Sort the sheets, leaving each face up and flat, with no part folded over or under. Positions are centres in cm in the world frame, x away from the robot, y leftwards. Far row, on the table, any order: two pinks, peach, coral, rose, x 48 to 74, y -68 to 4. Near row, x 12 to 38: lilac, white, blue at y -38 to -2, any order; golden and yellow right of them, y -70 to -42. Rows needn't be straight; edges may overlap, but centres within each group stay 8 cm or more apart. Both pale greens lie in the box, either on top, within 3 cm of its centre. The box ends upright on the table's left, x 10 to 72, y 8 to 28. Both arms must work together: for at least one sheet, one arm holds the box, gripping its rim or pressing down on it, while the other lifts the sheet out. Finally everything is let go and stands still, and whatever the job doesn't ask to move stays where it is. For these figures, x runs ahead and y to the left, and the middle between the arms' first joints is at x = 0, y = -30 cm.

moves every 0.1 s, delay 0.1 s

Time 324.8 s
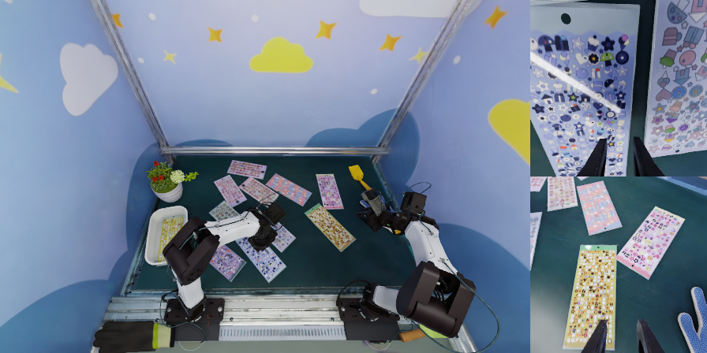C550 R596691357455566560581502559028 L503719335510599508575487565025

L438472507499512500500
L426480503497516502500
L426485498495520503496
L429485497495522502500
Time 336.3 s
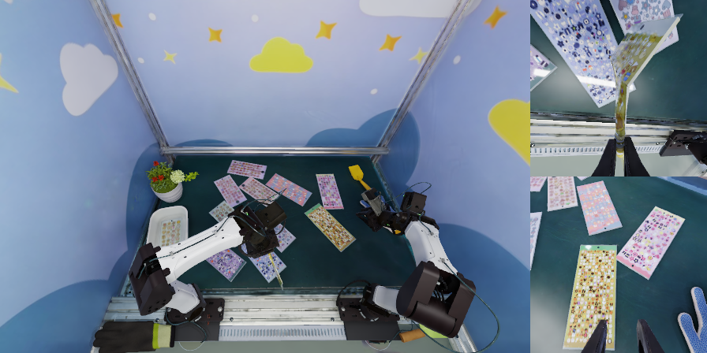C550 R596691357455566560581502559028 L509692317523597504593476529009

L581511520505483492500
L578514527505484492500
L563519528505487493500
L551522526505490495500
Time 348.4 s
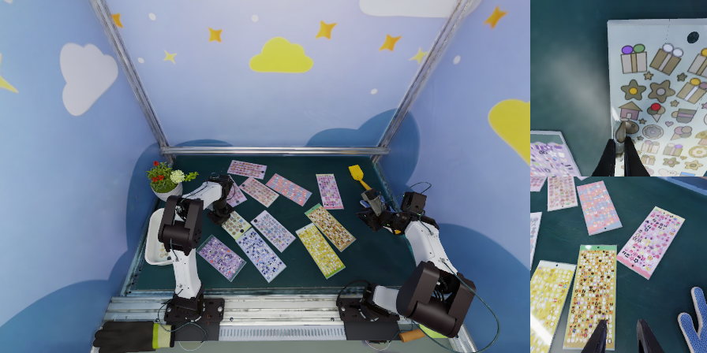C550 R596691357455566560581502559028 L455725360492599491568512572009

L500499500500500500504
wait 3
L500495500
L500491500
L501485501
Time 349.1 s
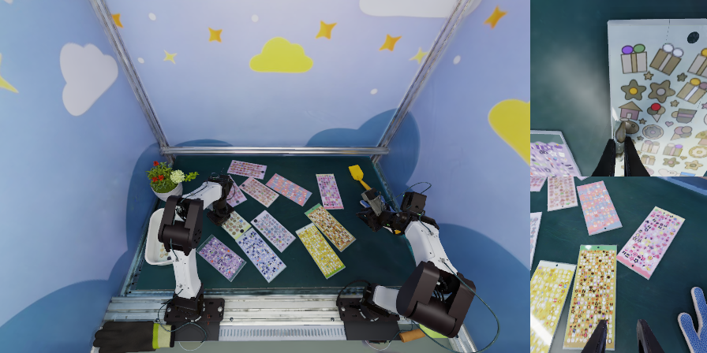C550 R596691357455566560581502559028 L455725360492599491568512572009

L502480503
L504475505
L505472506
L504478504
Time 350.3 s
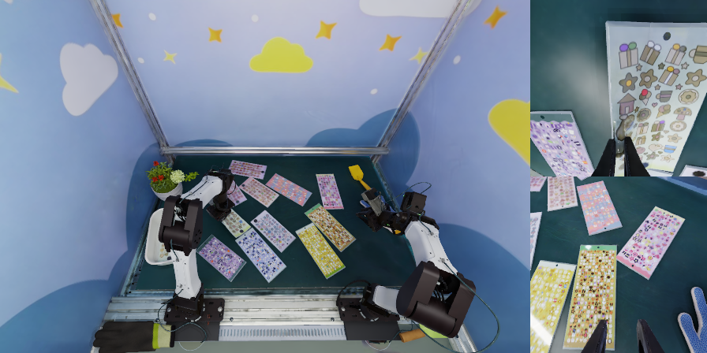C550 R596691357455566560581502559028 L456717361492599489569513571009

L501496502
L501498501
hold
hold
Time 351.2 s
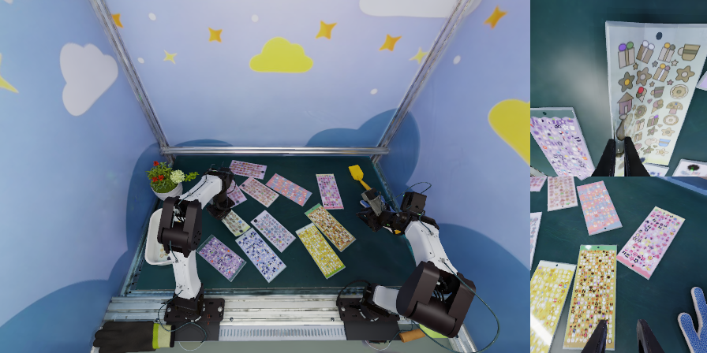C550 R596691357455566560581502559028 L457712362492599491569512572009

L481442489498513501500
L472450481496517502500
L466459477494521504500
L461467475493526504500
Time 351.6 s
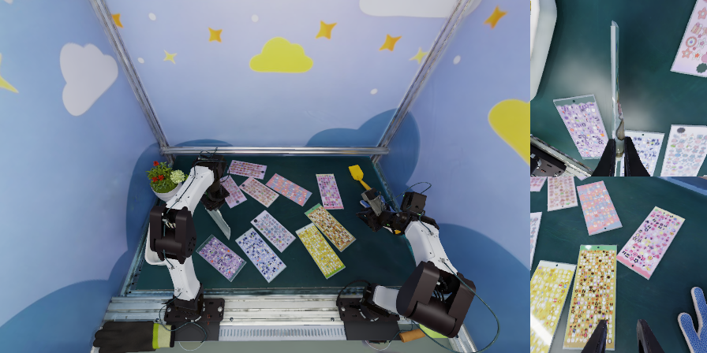C550 R596691357455566560581502559028 L452695361492600496576509565009

L458469476493529504500
L455473477494530503500
L453477478495529503500
L449486478495526503500
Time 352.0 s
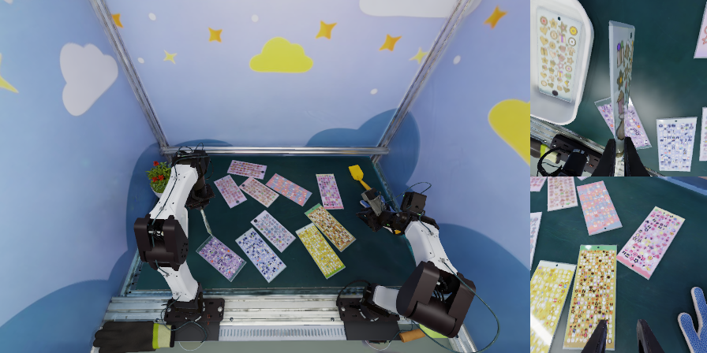C550 R596691357455566560581502559028 L439685355488599496588512546009

L446493480496524503500
L447504482496521502500
L450513483496519502500
L466528491497516503500
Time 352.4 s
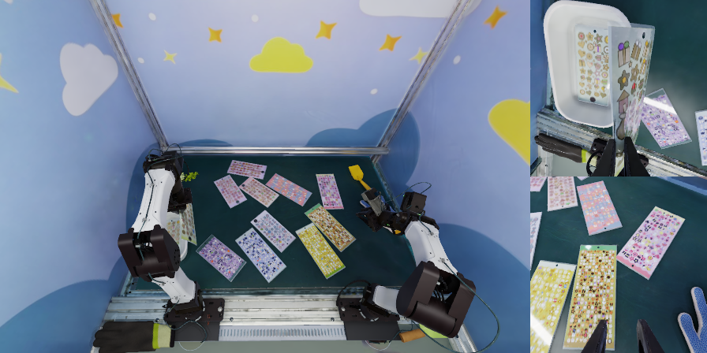C550 R596691357455566560581502559028 L422681348486599496594515531009

L479539499498513503500
L488545505500510504500
L488547509501506504500
L483541509503504505500
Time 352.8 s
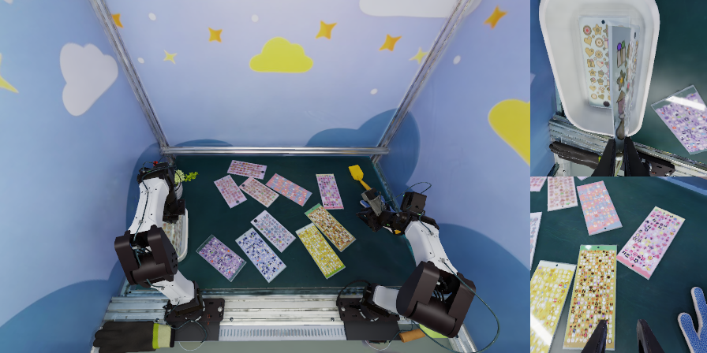C550 R596691357455566560581502559028 L416691343483598492596518522009

L478536508504503505500
L471531506503502505500
L467528504503502505500
L475520505502503503500
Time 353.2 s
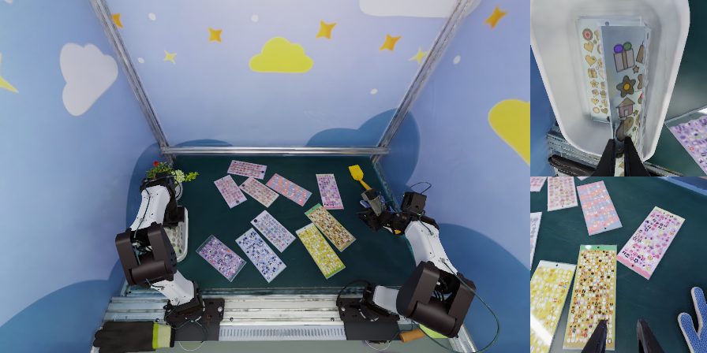C550 R596691357455566560581502559028 L411701343480598492595521521009

L485515506501504502500
L493511506501504501500
L496511504500503501500
L497511502
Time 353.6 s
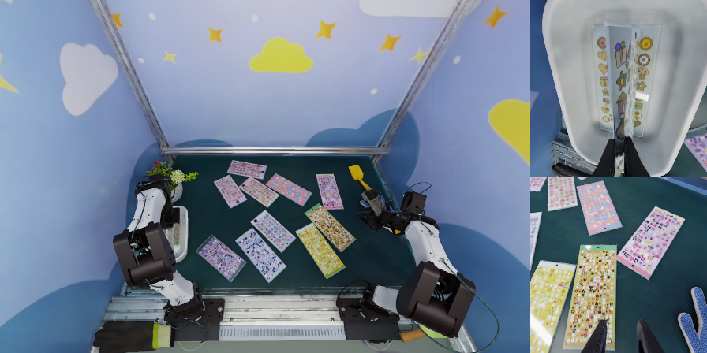C550 R596691357455566560581502559028 L406703344478597495595523521009

L497511501
L497509501
L498507501
L499505501
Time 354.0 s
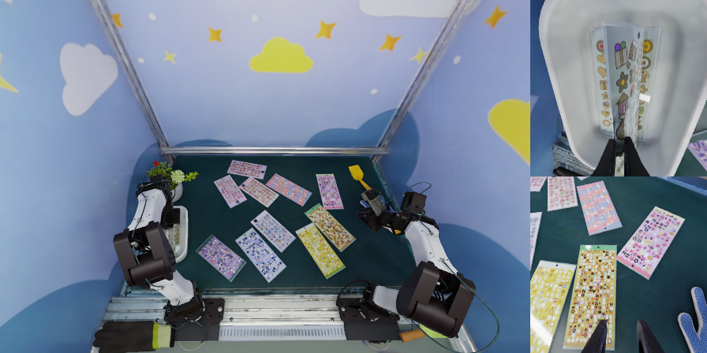C550 R596691357455566560581502559028 L406705344477597496595524519009

L500503500
hold
hold
hold
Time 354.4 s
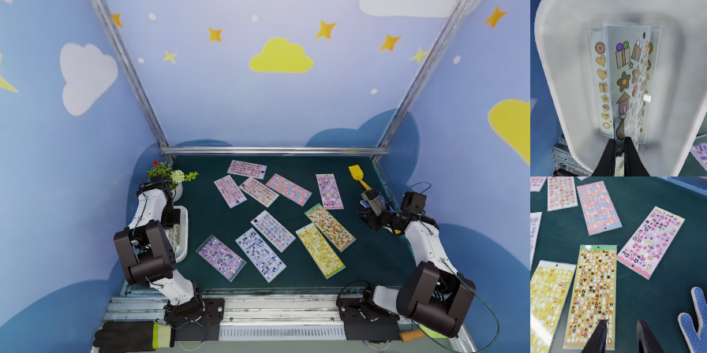C550 R596691357455566560581502559028 L406705345477597495595524519009

L502492499500500499500
L504484499500500498500
L509480500
L513478502501500497500
L518482503501499496500
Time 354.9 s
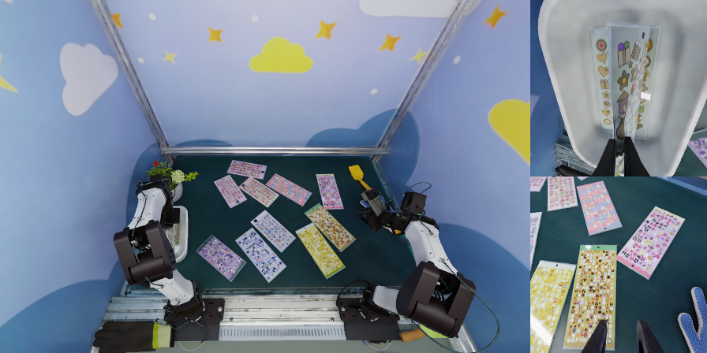C550 R596691357455566560581502559028 L406703344477597494596523518009

L523485503502499495500
L525486504502498495500
L525487504503497496500
L518487504503497497500
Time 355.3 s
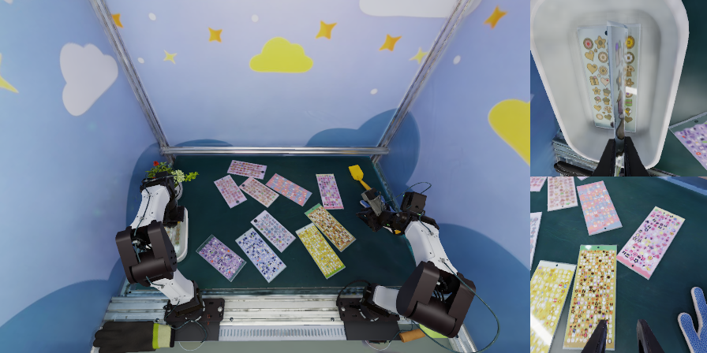C550 R596691357455566560581502559028 L412701345480598493596521516009

L512489503503496497500
L506489502503496498500
L505489502503497498500
L505490502503498498500
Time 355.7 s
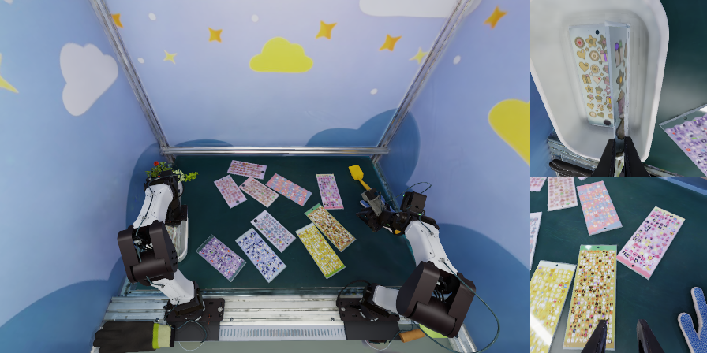C550 R596691357455566560581502559028 L414701345481598493596520517009

L505490502503498498500
L504491502503498499500
L503493501
L502495500
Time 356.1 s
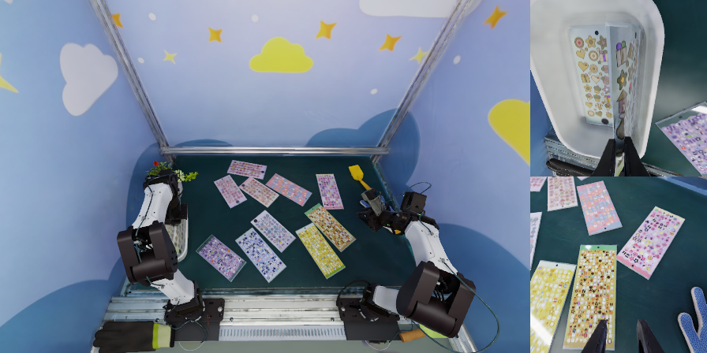C550 R596691357455566560581502559028 L415699346482598495596519519009

L501497500
hold
hold
hold
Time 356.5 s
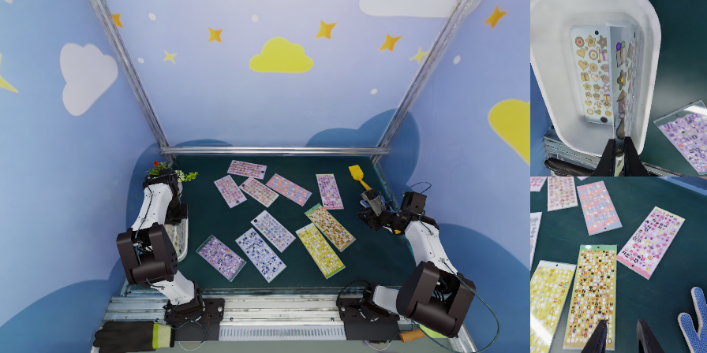C550 R596691357455566560581502559028 L416698346482598495596518520009

hold
hold
hold
hold
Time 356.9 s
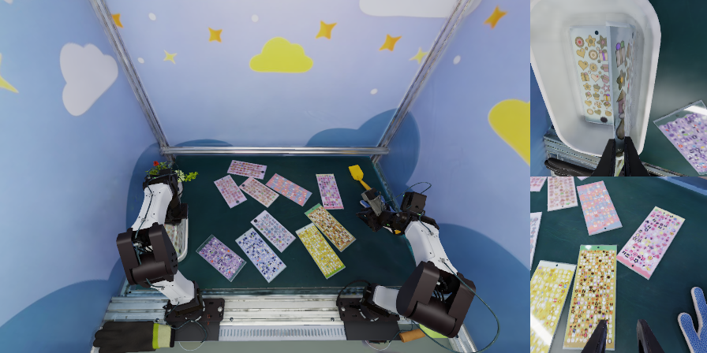C550 R596691357455566560581502559028 L416698346482598495596518520009

hold
hold
hold
hold
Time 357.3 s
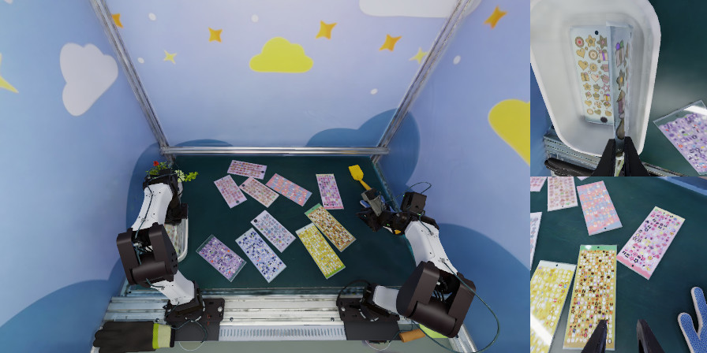C550 R596691357455566560581502559028 L416698346482598495596518520009

hold
hold
hold
hold
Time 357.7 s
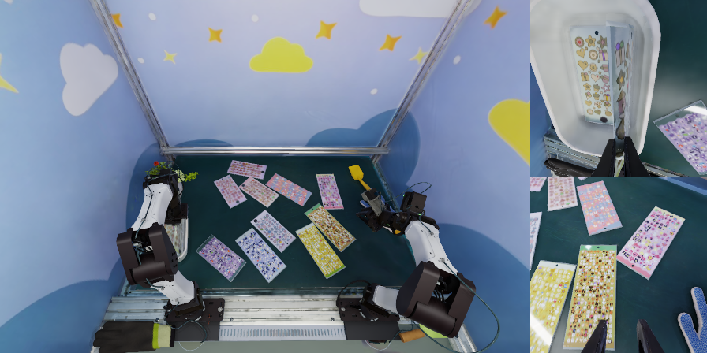C550 R596691357455566560581502559028 L416698346482598495596518520009

hold
hold
hold
hold
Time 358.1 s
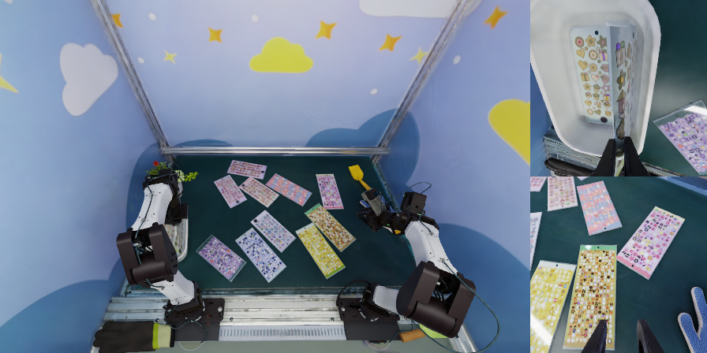C550 R596691357455566560581502559028 L416698346482598495596518520009

hold
hold
hold
hold
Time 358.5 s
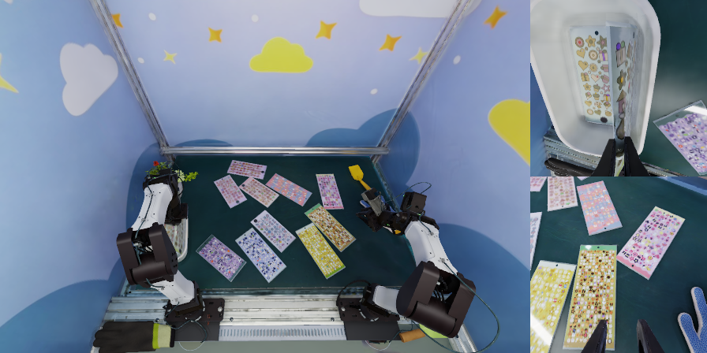C550 R596691357455566560581502559028 L416698346482598495596518520009

hold
hold
hold
hold
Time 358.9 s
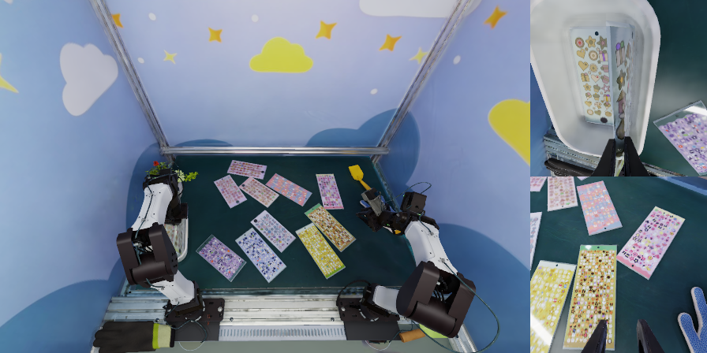C550 R596691357455566560581502559028 L416698346482598495596518520009

hold
hold
hold
hold
hold
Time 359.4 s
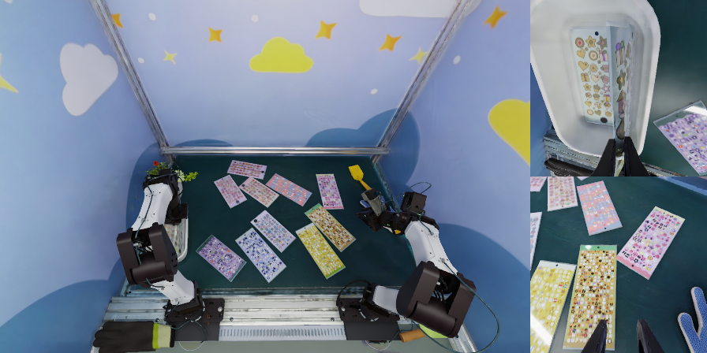C550 R596691357455566560581502559028 L415698346482598496596519520009

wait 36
L500505500
L500510501
L495511499
L491512496
L486511493498500501500
L483511492
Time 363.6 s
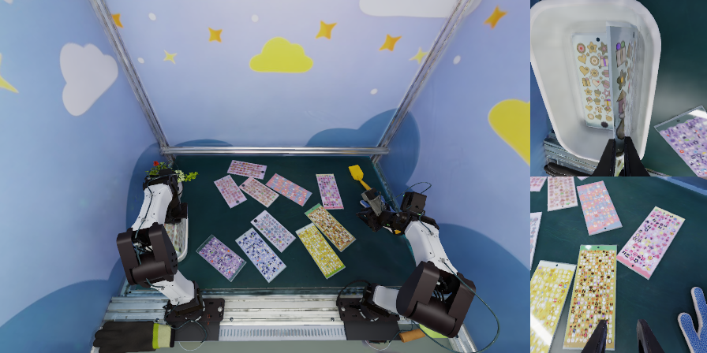C550 R596691357455566560581502559028 L414699347481598498596519520009

L481512491497501501500
L480513491497501501500
L480515491496501502500
L480518491496502502500
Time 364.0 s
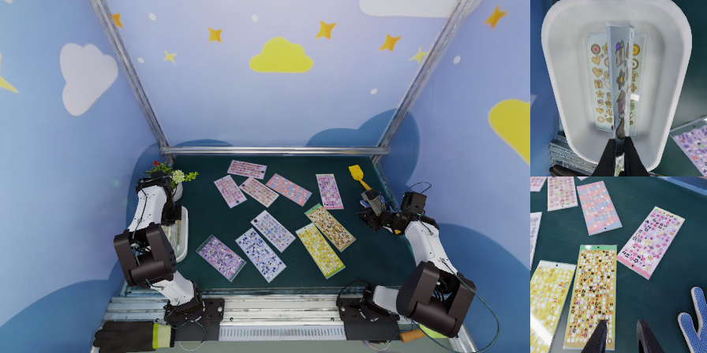C550 R596691357455566560581502559028 L408700346479598498596521521009

L480522492496502501500
L480524491496501501500
L486520493497501500500
L493514495497501500500
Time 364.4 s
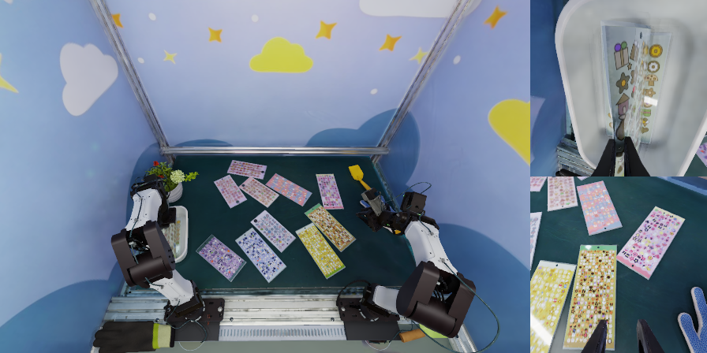C550 R596691357455566560581502559028 L402704344477597497595523521009

L498510496
L500510496
L500510495497501499500
L500510495497501499500
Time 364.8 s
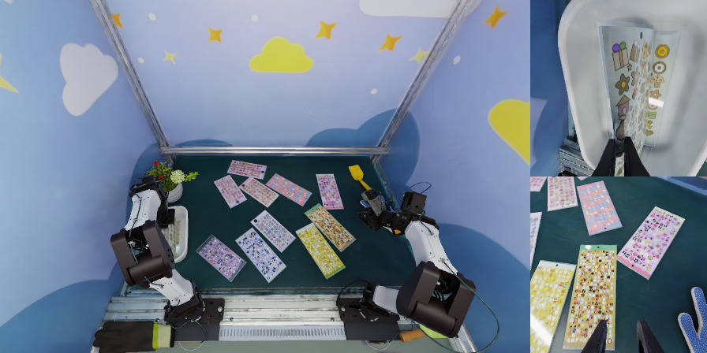C550 R596691357455566560581502559028 L401705344477597497595524520009

L501509495
L501506496
L500503497
hold
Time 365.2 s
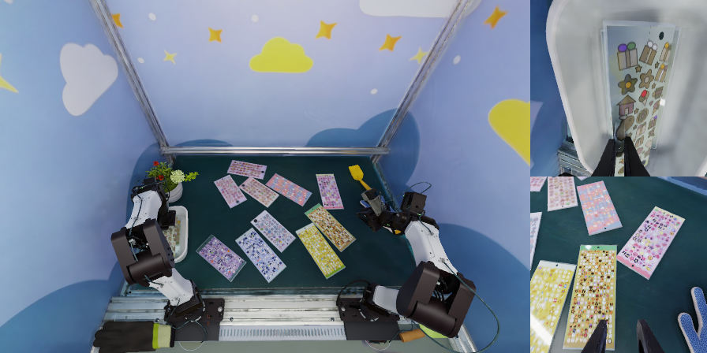C550 R596691357455566560581502559028 L401707344477597495595524518009

hold
hold
hold
L505485501500500498500
L509471502501500497500
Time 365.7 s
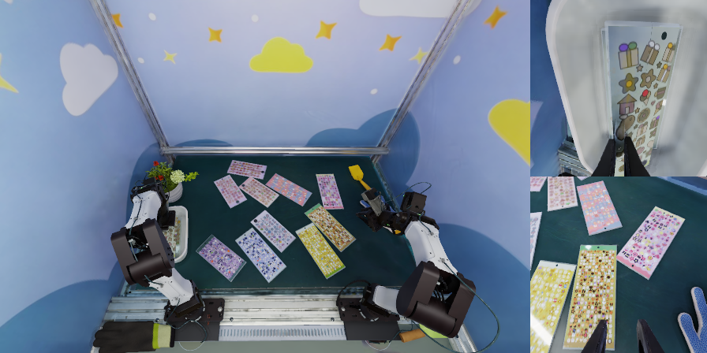C550 R596691357455566560581502559028 L401707343477597495595523518009

L515458504501500496500
L519451506502499495500
L528451504502499494500
L534452501501498493500
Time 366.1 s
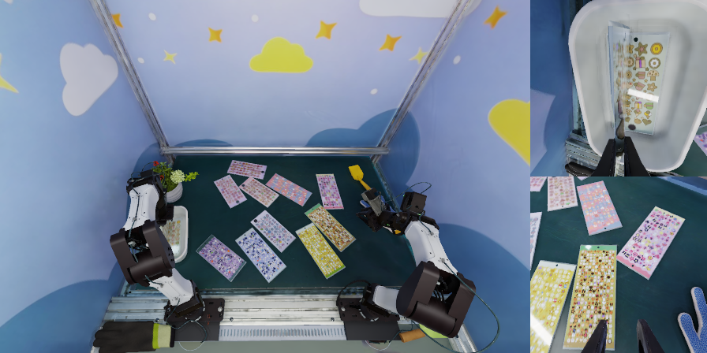C550 R596691357455566560581502559028 L402697345478597496596522518009

L538458499500498493500
L540462499500497493500
L542474499500497494500
L544484499499496494500
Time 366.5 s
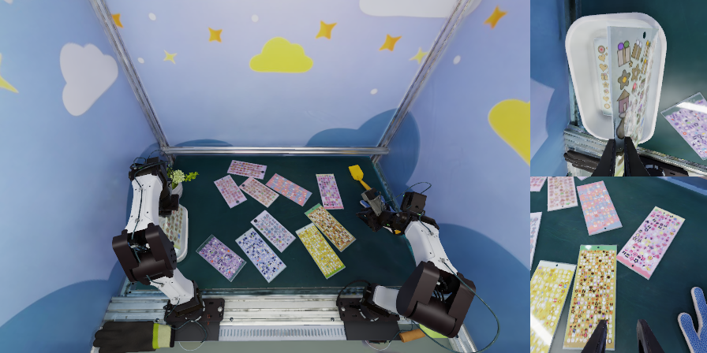C550 R596691357455566560581502559028 L412685348482598498597519516009

L543493500499496495500
L540496502500495495500
L528505502501495496500
L518513501501495497500
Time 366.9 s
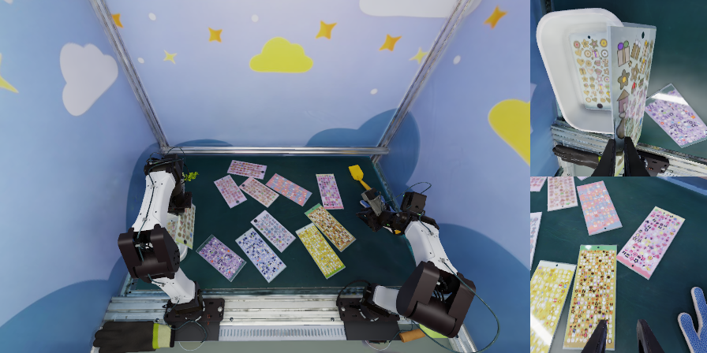C550 R596691357455566560581502559028 L425684349485599496598515515009

L509522499501495498500
L504524501502496498500
L496519503504497499500
L487514503506498500500
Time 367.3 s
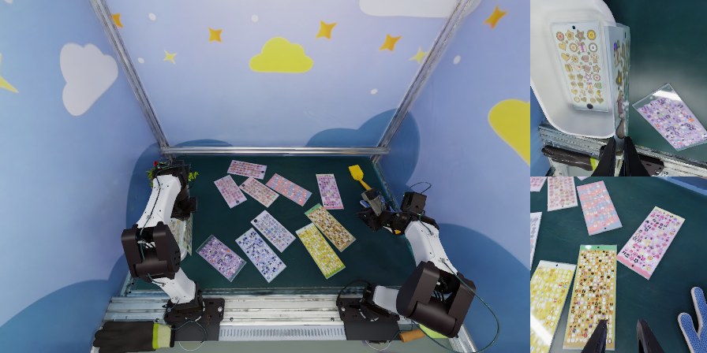C550 R596691357455566560581502559028 L426692347486599492597515517009

L479511502506499501500
L474508500505500502500
L474507500505501503500
L473507500505502503500
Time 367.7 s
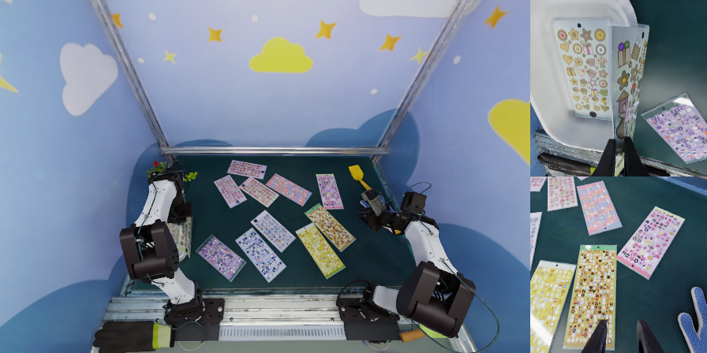C550 R596691357455566560581502559028 L419699346486599492597515521009

L475511500505502504500
L475512500504503504500
L477514501504503505500
L476515502504503505500
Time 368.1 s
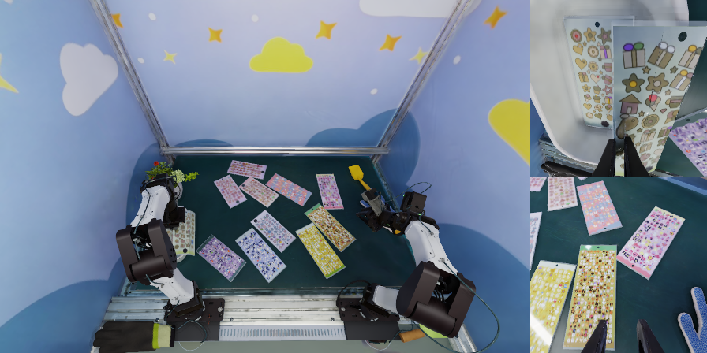C550 R596691357455566560581502559028 L411705343484598492596517520009

L483510504504502504500
L489503506504502504500
L494498507503502503500
L496497505502501502500
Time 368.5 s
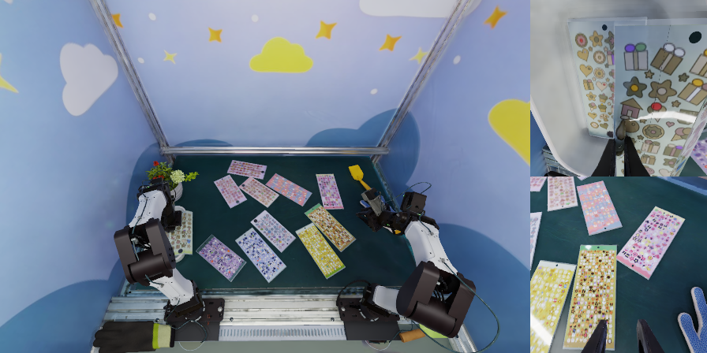C550 R596691357455566560581502559028 L408708343483598494596518519009

L497497503
L498497503
L498497503
L498497502
L498497502
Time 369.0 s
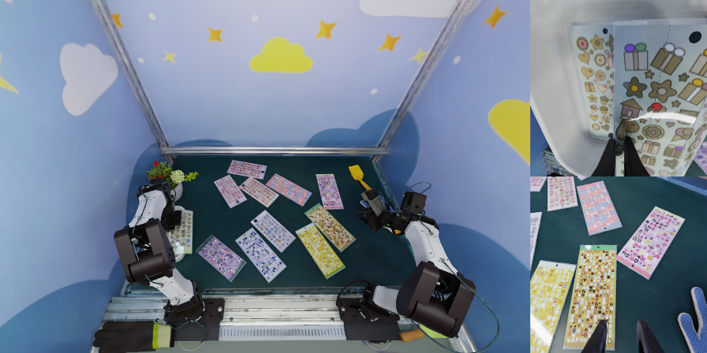C550 R596691357455566560581502559028 L407708344482598494596519519009

L499498502
L499498502
L500498502
L500498502
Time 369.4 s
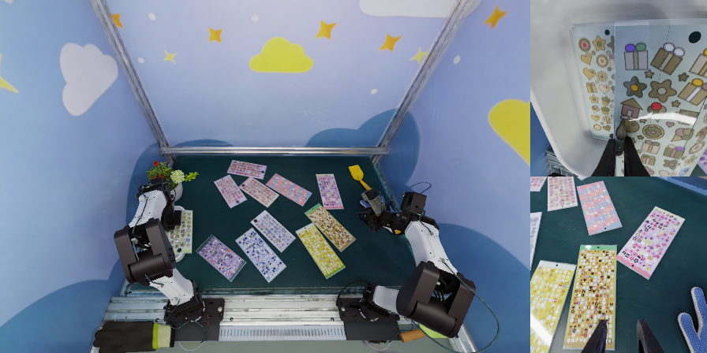C550 R596691357455566560581502559028 L407708344481598494596520519009

L500498502
L500498501
hold
hold
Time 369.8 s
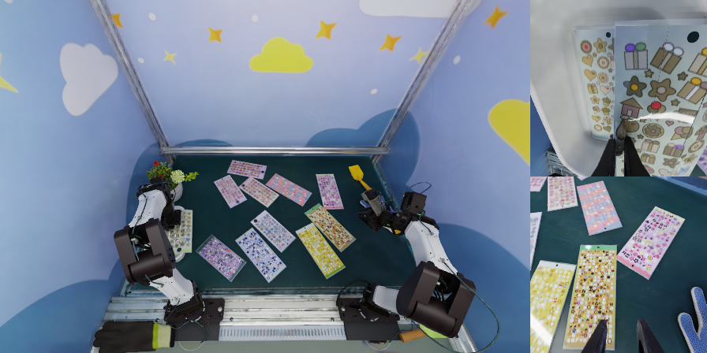C550 R596691357455566560581502559028 L407708344481598495596520519009

hold
L499508499
L496517498501500499500
L494525498500500498500
L495532495499500497500
L495533496499501496500
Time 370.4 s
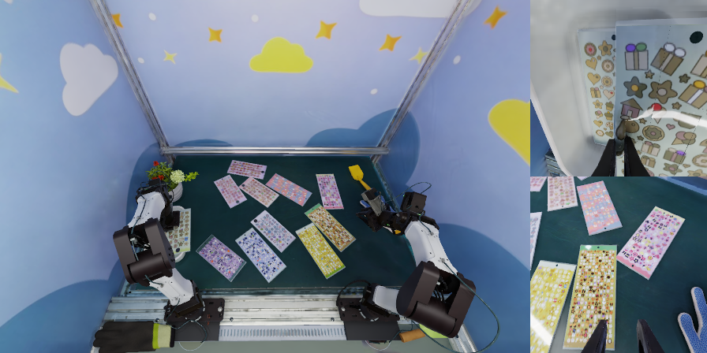C550 R596691357455566560581502559028 L404711344480598496596520520009

L496533497499502496500
L494527497500502496500
L493522497500502497500
L491517496
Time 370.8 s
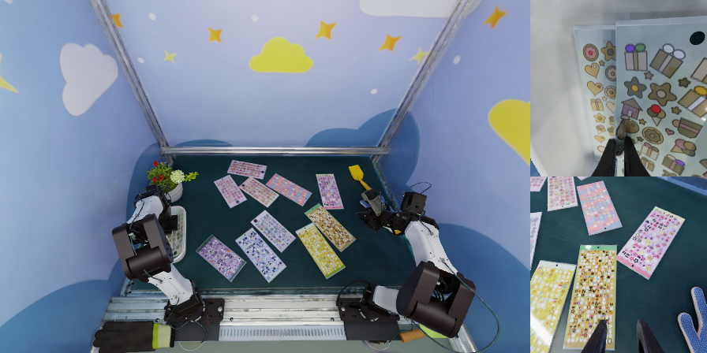C550 R596691357455566560581502559028 L400718343481598496596519521009

L491515495
L491514494498502498500
L491513494498502499500
L490511494
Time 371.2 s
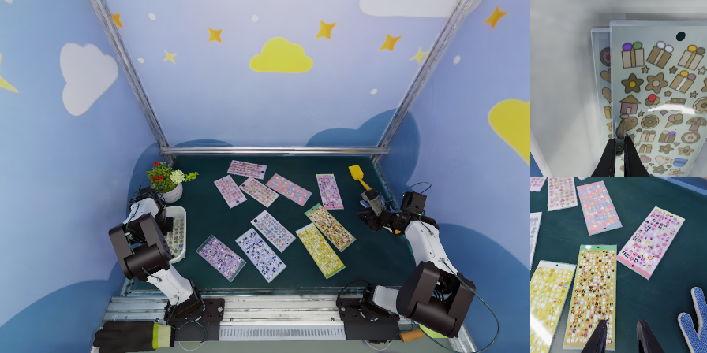C550 R596691357455566560581502559028 L396719343481598497596520521009

L489511495498502500500
L493510495
L498509497
L501507498
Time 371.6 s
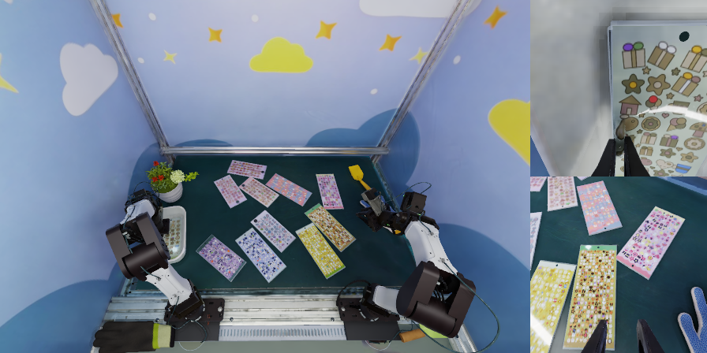C550 R596691357455566560581502559028 L392720342480598497596520520009

L502507498
L502507498
L502507497
L502505497
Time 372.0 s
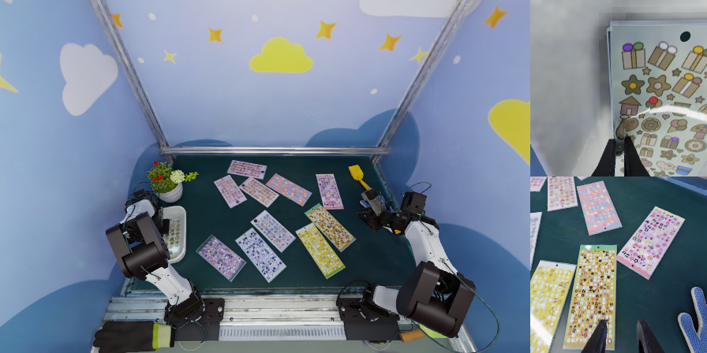C550 R596691357455566560581502559028 L392721342480598496596520519009

L502503497
L502502498
L502502498
L501501498
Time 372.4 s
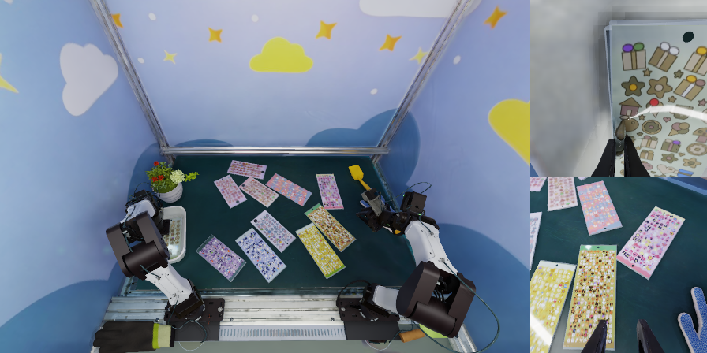C550 R596691357455566560581502559028 L392722342480598496596520519009

L501501499
hold
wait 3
L501500499500499500514
L501499499
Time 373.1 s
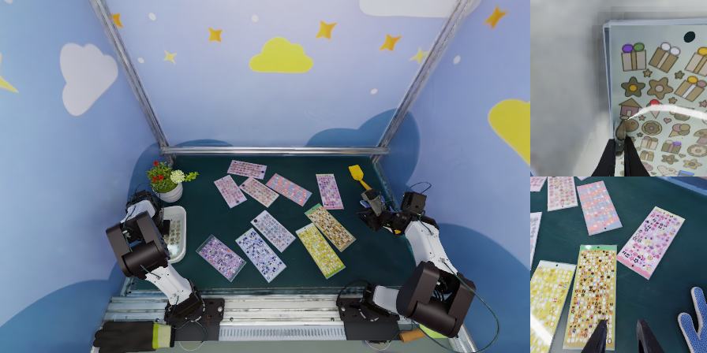C550 R596691357455566560581502559028 L392722341480598496596520519011

hold
L500498500500500500494
L500498500500500500504
L500497500
